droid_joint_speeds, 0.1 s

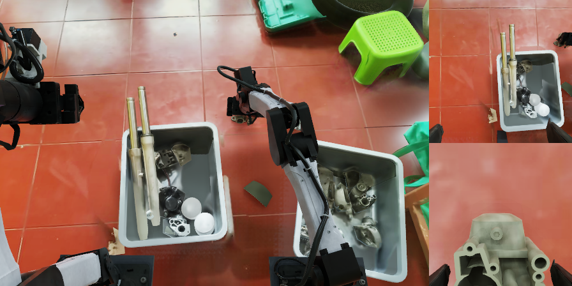R joints 16 172 131 -30 7 16, 573 -109 62, 36 -2 -93, -3 -100 1, 91. L joints 13 77 100 -84 7 10, 278 296 561, 49 -1 -87, 2 -100 2, 92. Camera -26 4 1056, 43 0 -90, 1 -100 1

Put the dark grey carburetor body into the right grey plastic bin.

[0.00, 0.00, 0.00, 0.00, 0.00, 0.00, 0.00, 0.00, 0.00, 0.00, 0.00, 0.00, 0.00, 0.00]
